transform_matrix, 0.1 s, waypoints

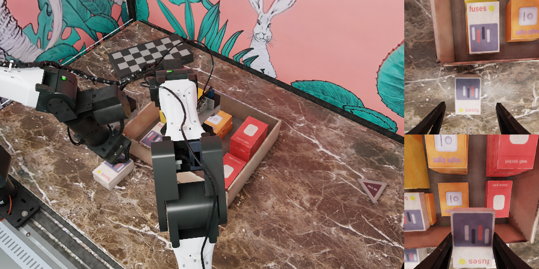R 334 -27 106, 25 -4 -97, 3 -100 5, 57. L 222 131 91, 31 -2 -95, -1 -100 2, 74. Camera -98 -377 813, 52 39 -76, 60 -80 0
right matrix: 0.969 0.026 0.247 0.334 0.038 -0.998 -0.042 -0.027 0.246 0.051 -0.968 0.106; gripper: 0.057
left matrix: 0.951 -0.010 0.310 0.222 -0.004 -1.000 -0.020 0.131 0.310 0.018 -0.951 0.091; gripper: 0.074

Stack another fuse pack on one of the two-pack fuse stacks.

right matrix: 0.956 0.037 0.292 0.224 0.037 -0.999 0.006 -0.097 0.292 0.005 -0.956 0.126; gripper: 0.050
left matrix: 0.958 -0.013 0.286 0.308 -0.014 -1.000 0.001 0.133 0.286 -0.005 -0.958 0.121; gripper: 0.075
